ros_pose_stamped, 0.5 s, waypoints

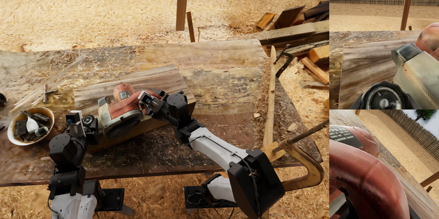R 345 6 227, 75 62 -23, 63 -59 51, 59. L 250 239 211, 97 -2 -25, -2 -100 0, 50. Camera -101 -49 826, 54 -1 -84, -3 -100 -1
right_pose: {position: {x: 0.3452, y: 0.0058, z: 0.2265}, orientation: {x: -0.639, y: -0.453, z: -0.620, w: 0.042}}
right_gripper: {position: 0.0595}
left_pose: {position: {x: 0.2502, y: 0.2392, z: 0.2112}, orientation: {x: 0.789, y: -0.007, z: 0.614, w: 0.008}}
left_gripper: {position: 0.0499}

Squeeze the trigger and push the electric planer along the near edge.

right_pose: {position: {x: 0.3261, y: 0.0319, z: 0.2071}, orientation: {x: -0.627, y: -0.496, z: -0.596, w: 0.071}}
right_gripper: {position: 0.0534}
left_pose: {position: {x: 0.2432, y: 0.2744, z: 0.2084}, orientation: {x: 0.788, y: 0.033, z: 0.613, w: -0.049}}
left_gripper: {position: 0.0077}
